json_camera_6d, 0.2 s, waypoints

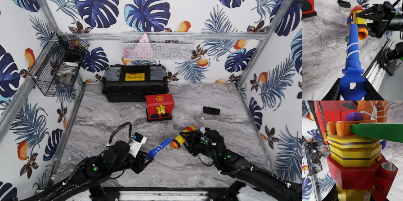R 155 181 819, -62 -20 76, 25 86 44, 41. L -13 248 733, 77 6 64, 62 19 -76, 36. Camera 900, 0 -63 -78
{"right": {"position": [0.155, 0.181, 0.819], "rotation": [0.746, -0.458, 0.484, 0.249, 0.865, 0.436], "gripper": 0.041}, "left": {"position": [-0.013, 0.248, 0.733], "rotation": [0.167, -0.980, -0.111, 0.621, 0.192, -0.760], "gripper": 0.036}}

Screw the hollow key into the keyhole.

{"right": {"position": [0.164, 0.169, 0.823], "rotation": [0.791, -0.418, 0.447, 0.211, 0.871, 0.443], "gripper": 0.000}, "left": {"position": [-0.007, 0.254, 0.729], "rotation": [0.180, -0.978, -0.109, 0.580, 0.195, -0.791], "gripper": 0.000}}
